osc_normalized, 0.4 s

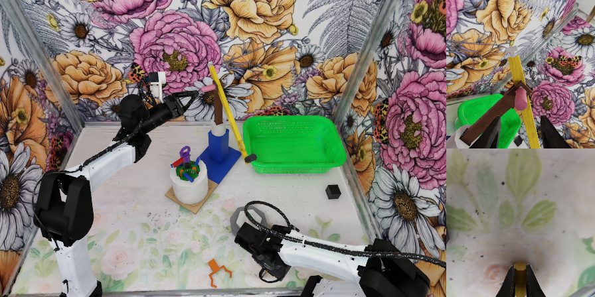R 125 -210 15, 19 -17 -97, -67 -74 0, 12. L 506 28 359, 54 -83 17, -65 -27 71, 43. Camera -145 -50 876, 65 -1 -76, -2 -100 0

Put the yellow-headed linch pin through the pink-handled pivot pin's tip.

[-0.037, 0.008, 0.169, 0.016, 0.052, 0.004, 1.00, 0.000, 0.000, 0.000, 0.000, 0.000, 0.000, 0.05]
